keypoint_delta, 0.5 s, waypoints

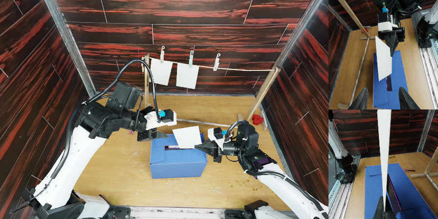R 133 633 318, -97 17 15, 16 7 98, 2. L 4 497 313, 78 61 15, -1 26 -97, 46. Camera 893, 0 78 63, 100 0 0

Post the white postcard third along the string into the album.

R470506522498468469490465460 L519504507502499493509489499
